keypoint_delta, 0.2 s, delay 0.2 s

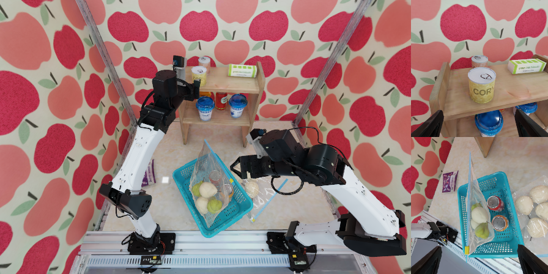R 130 515 295, -52 75 41, 85 40 34, 93. L -68 366 585, 28 10 96, 96 1 -28, 83. Camera 878, 0 77 64, 100 0 0

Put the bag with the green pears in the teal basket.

done
